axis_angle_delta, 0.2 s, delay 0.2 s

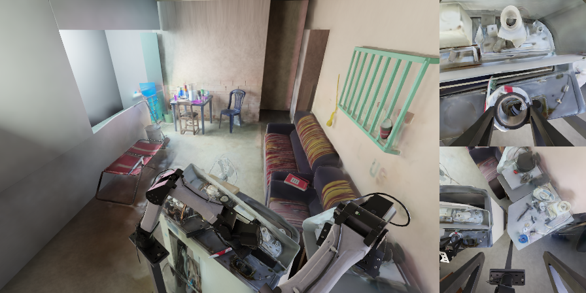R 270 -355 305, 46 2 -89, 0 -100 -2, 92. L 234 -49 69, 46 -5 -89, -19 -98 -4, 53. Camera -233 -323 855, 66 57 -49, 66 -75 0

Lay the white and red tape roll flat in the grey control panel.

right position: -0.4 7.3 -4.4; rotation: -0.27 -0.11 0.96 28.3; gripper: 7.7
left position: 0.9 12.5 6.0; rotation: 0.69 -0.36 -0.63 4.5; gripper: 1.1
